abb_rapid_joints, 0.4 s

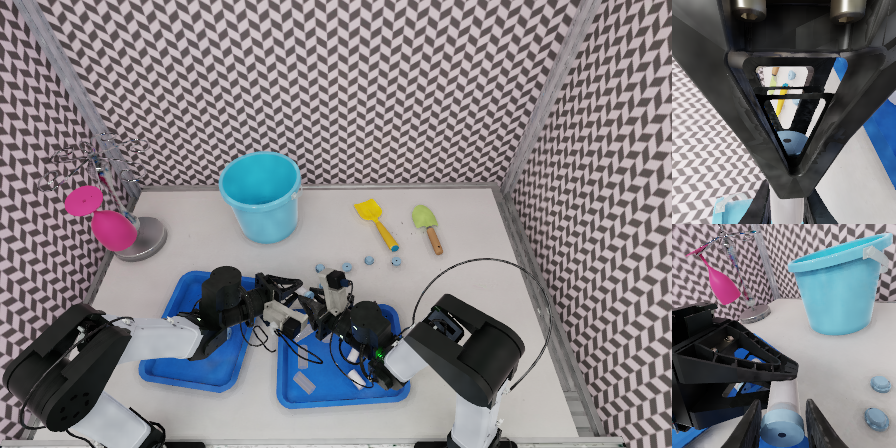R joints 45 103 26 71 -3 15, 298 9 123, 66 74 -12, 70 -66 -26, 33. L joints -31 91 31 40 23 88, 321 35 120, 53 -78 -33, -34 15 -93, 22. Camera -124 -63 881, 64 1 -77, 0 -100 -1
T_ROB_R: MoveAbsJ [45.2,102.9,25.6,71.1,-2.9,14.7], vmax, fine, tool0;
T_ROB_R: g_MoveTo 32.6;
T_ROB_L: MoveAbsJ [-31.0,91.0,30.9,39.9,22.7,88.1], vmax, fine, tool0;
T_ROB_L: g_MoveTo 22.1;

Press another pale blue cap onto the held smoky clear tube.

T_ROB_R: MoveAbsJ [45.4,102.9,25.8,70.9,-2.1,14.8], vmax, fine, tool0;
T_ROB_R: g_MoveTo 46.3;
T_ROB_L: MoveAbsJ [-31.0,91.2,30.7,40.5,22.9,87.8], vmax, fine, tool0;
T_ROB_L: g_MoveTo 17.4;
